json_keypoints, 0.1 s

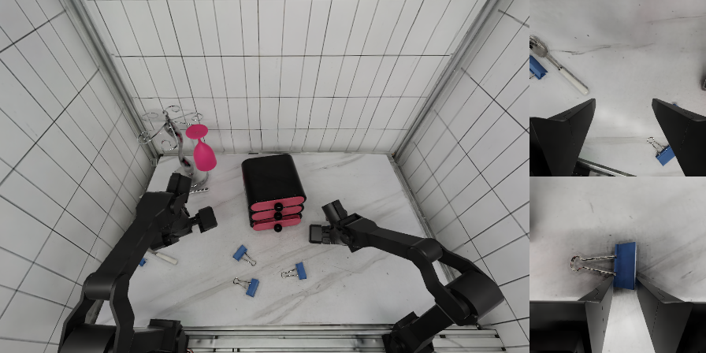R 327 -185 15, 40 -3 -92, -9 -100 0, 24. L 279 292 136, 19 4 -98, 39 -92 4, 67. Camera -41 58 802, 64 0 -77, 0 -100 0
{"right": {"points": [278.6, -181.1, 124.7, 328.9, -162.7, 15.0, 324.9, -206.9, 14.8]}, "left": {"points": [256.3, 286.8, 253.4, 296.3, 252.0, 137.3, 262.1, 331.8, 134.1]}}

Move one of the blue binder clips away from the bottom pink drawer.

{"right": {"points": [278.5, -181.1, 125.1, 329.2, -156.9, 15.4, 324.3, -212.6, 15.1]}, "left": {"points": [256.4, 286.8, 253.4, 296.5, 251.7, 137.3, 261.9, 332.3, 134.1]}}
